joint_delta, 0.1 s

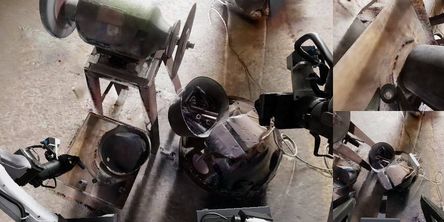R joints -13 76 99 -84 -7 -11, 274 -276 600, 51 1 -86, 1 -100 -1, 92. L joints 41 151 50 9 38 22, 260 326 69, 38 -48 -79, 21 -79 58, 20. Camera 96 -9 1099, 33 -4 -94, -6 -100 2

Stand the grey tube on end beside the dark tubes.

L618483412578587862480
